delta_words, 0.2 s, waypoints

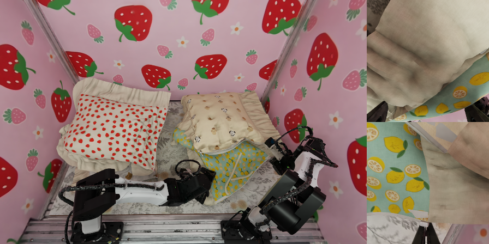R 404 754 379, -17 86 48, 82 -15 55, 4. L 113 779 293, 62 62 48, 33 -76 56, 93. Camera 876, 0 78 63, 100 0 0

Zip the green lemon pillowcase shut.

R right 9 down 2 away 1 tipright 2 close 4 L left 20 up 60 tipaway 7 ccw 1 tipright 1 open 1
